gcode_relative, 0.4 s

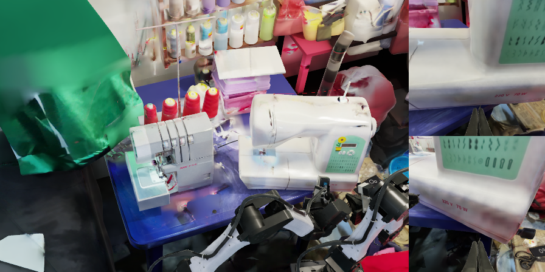R 256 -362 46, 91 34 -22, 35 -94 -1, 0. L 278 -248 73, 93 -23 -30, -23 -97 2, 0. Camera -479 225 1338, 63 -7 -77, -11 -99 0

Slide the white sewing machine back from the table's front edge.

T1 G91 G1 X0.8 Y-10.4 Z-2.0 A0.0 B-0.4 C-1.0 S0.0
T2 G91 G1 X1.4 Y-11.9 Z-6.3 A-1.0 B-0.9 C-1.9 S0.0
